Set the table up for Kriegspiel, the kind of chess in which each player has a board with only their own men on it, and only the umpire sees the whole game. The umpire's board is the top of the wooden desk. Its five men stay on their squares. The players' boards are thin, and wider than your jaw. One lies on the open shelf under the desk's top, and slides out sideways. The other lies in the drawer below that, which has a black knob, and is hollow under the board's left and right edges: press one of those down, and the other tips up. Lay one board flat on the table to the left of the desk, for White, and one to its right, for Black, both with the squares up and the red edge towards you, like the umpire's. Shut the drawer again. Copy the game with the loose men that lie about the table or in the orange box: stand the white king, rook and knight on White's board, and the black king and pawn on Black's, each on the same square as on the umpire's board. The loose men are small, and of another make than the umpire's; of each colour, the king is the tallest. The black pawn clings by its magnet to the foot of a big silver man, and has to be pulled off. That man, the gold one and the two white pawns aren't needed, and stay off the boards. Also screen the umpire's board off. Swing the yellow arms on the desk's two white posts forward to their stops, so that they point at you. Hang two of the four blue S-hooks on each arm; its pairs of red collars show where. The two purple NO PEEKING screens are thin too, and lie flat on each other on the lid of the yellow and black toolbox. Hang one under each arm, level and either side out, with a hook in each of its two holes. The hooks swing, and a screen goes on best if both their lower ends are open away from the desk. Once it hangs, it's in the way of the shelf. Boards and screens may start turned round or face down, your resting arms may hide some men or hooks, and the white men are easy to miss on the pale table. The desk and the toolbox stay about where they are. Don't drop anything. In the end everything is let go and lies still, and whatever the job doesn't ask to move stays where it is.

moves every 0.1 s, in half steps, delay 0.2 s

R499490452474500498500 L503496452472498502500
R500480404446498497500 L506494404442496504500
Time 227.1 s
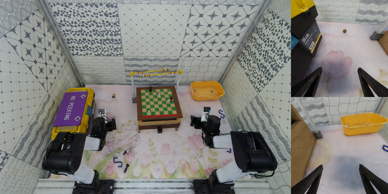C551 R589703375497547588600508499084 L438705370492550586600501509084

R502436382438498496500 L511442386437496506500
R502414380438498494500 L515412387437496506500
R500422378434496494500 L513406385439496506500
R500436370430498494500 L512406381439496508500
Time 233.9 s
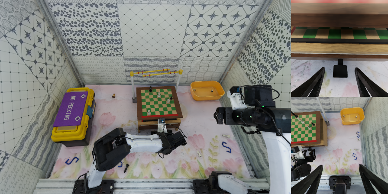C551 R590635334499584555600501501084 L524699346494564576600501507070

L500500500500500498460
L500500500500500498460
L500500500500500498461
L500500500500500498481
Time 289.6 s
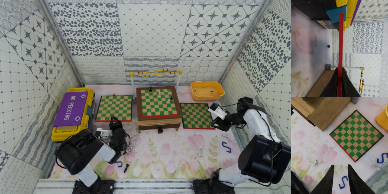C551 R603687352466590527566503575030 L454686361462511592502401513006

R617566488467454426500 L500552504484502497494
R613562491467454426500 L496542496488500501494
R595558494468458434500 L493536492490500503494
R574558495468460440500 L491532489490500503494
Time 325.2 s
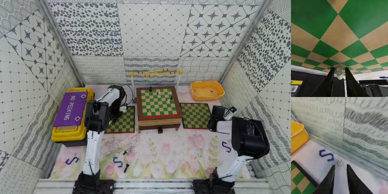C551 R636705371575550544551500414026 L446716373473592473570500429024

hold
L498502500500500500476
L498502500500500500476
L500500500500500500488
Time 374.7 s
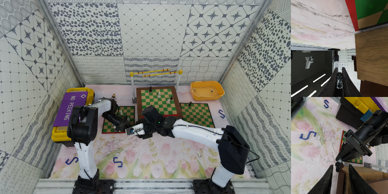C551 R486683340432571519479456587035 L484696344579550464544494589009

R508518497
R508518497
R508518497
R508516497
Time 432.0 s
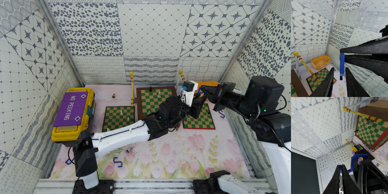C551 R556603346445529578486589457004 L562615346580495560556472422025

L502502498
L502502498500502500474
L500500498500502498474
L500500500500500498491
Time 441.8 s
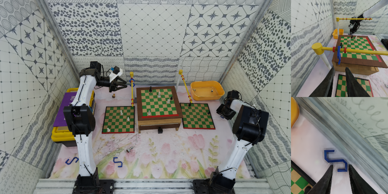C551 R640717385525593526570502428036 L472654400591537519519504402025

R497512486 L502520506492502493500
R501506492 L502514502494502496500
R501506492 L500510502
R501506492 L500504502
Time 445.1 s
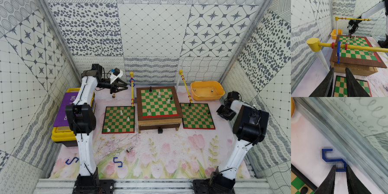C551 R640718384524594525571501430023 L473659398593535514517496402025

R417362489526408476490 L500542374456482501500
R405366488530402474490 L512556377452482501500
R387392481528400476490 L516568377448482501500
R377410474525400478490 L518566377448482501500
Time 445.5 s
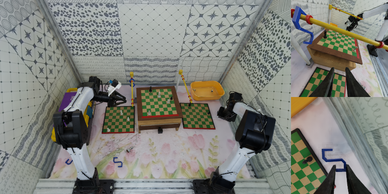C551 R632708375519593530589497455023 L472665375592538512524471407025

R372424466525400478490 L524562377450484499500
R370426462527402478490 L528562378450484499500
R366430459529402478490 L528564380450484499500
R364434457529404480490 L530564382448484499500
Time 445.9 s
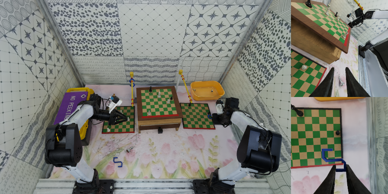C551 R614702365507591540600492500023 L475677351591540507530445422025

R363444455529404482490 L530560402452486499500
R361450451529406486490 L533556418454486499500
R361458451527408486490 L537544454466488500500
R359462453527410488490 L544538475474490500500
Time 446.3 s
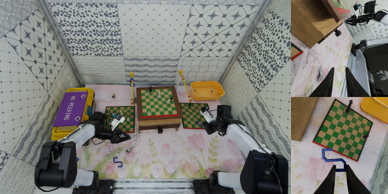C551 R594697354493588547588483545023 L480688329592540501533425443025

R352462460529410490490 L547530485484496501500
R348462464531412492490 L547530481490502503500
R340462470532412496490 L533518492
R335462475536412498490 L518508507
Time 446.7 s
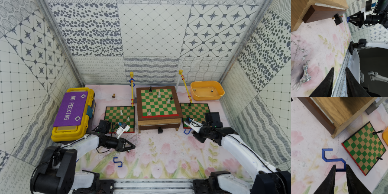C551 R572697345477586545556474579023 L487695320592540495533417456025

R329462481538410500490 L505502516504494500500
R325468483538410500490 L503502514
R319474486538410500490 L501502508
R310464492542410507490 L501502508
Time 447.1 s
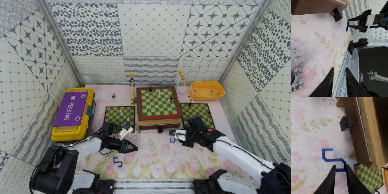C551 R547698337461585535511467594023 L490696319592540494533416457025

R309456502543414513490 L502502504
R313456504541418515490
R345444508535438518490
R373434508531454522490
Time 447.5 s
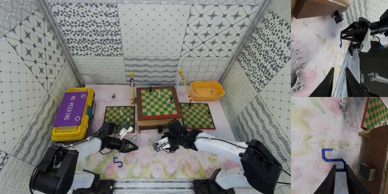C551 R523704332453586522467460585023 L490696320592540496534417457025

R415430509523472523490
R441436508517482521490
R455446507513490519490
R460450505511492517490
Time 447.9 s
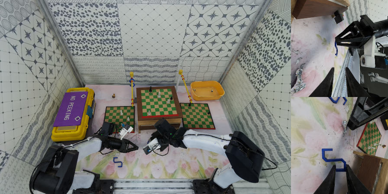C551 R509703332447583518450453573023 L490696320591540496534417456025

R461450508509492517490
R461450508509494517490
R466454506509494517490
R476468502505496512490
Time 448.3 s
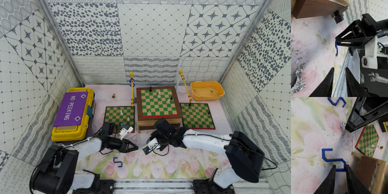C551 R507701332446582519449450571023 L490696320591540496534417456025

R490480501504498506490
R496484502
R498488502
R500490502
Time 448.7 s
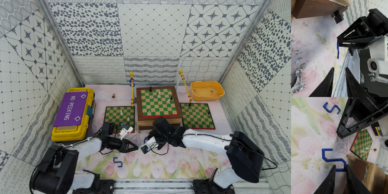C551 R504698333441579519450447568023 L490696320591540496534417456025

R502494500
R502496500
hold
hold
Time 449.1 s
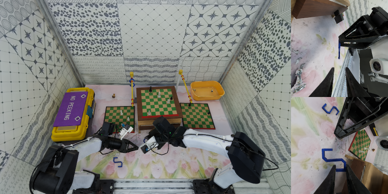C551 R503696333440578520451445568023 L490696320591540496534417456025

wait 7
L519506513502498502500
L538510527504496502500
L550516525504498502500
L548518525502496502500
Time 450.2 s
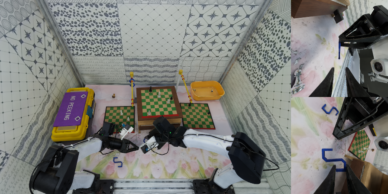C551 R503696333440578520451445568023 L491696319591540495534417456025

L539518515500498502500
L532516504498498502500
L520512503
L510508507
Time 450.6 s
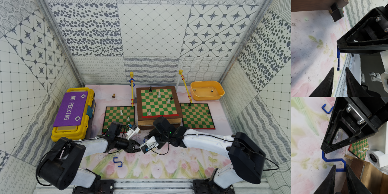C551 R503696333440578520451445568023 L499699319591542492534417456025

L503504514
L501504514
L501504512
L501504512
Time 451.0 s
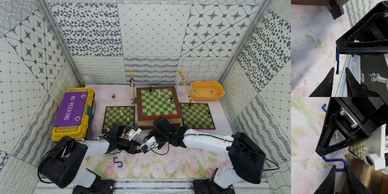C551 R503696333440578520451445568023 L500700319590542491534417456025

L501502510
L501500508
L500498506
L500500504
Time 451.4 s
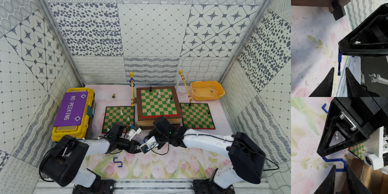C551 R503696333441578520451445568023 L500701320590542492535417457025

hold
hold
L500498500500502500474
L500498500500502500474
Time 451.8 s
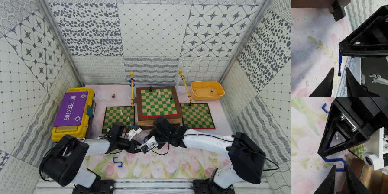C551 R503696333441578520451445568023 L501701320590542493535417457025

L500498500500502500491
hold
hold
hold
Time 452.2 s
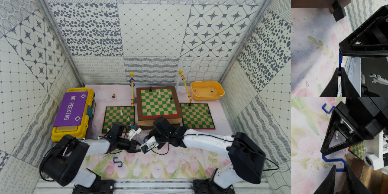C551 R503696333441578520451445568023 L500701320590542493535417457004

hold
hold
hold
hold
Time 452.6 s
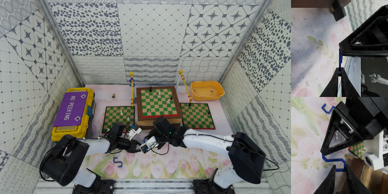C551 R503696333441578520451445568023 L500701320590543492535417457004

R500502500500500500514
R500502500500500500514
R500502500500500500513
hold
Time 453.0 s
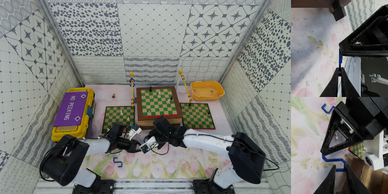C551 R503696333441578520451445568029 L500701320590543492535417457004

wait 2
R520484493498500498500
R539466486
R541458489
R535460492498500500500
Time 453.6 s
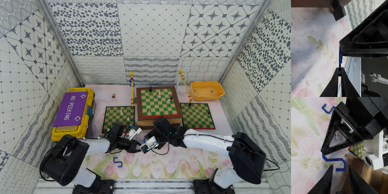C551 R504695332441578520451445568035 L500701320590543492535417456004

R522486497
R512500497494500498500
R504500498
hold
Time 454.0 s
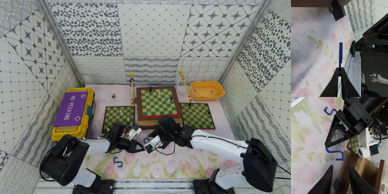C551 R509689331441578521451444567035 L500701320590543492535417456004

L488488501506502496496
L476476502510504493496
L461454516527500486496
R500496500 L452436527541498479496
